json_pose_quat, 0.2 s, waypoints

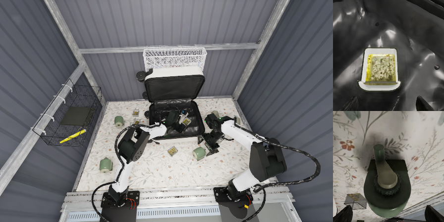R 230 -176 85, -14 33 -93, -91 -41 0, 86. L 430 -78 62, 47 -60 -65, -73 -68 9, 69. Camera -124 49 873, 65 -1 -76, -4 -100 -2
{"right": {"position": [0.230, -0.176, 0.085], "rotation": [0.101, -0.825, 0.535, 0.151], "gripper": 0.086}, "left": {"position": [0.430, -0.078, 0.062], "rotation": [0.206, 0.838, -0.346, 0.367], "gripper": 0.069}}

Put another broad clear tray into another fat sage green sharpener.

{"right": {"position": [0.228, -0.169, 0.069], "rotation": [0.100, -0.827, 0.533, 0.149]}, "left": {"position": [0.440, -0.083, 0.057], "rotation": [0.209, 0.834, -0.347, 0.374]}}
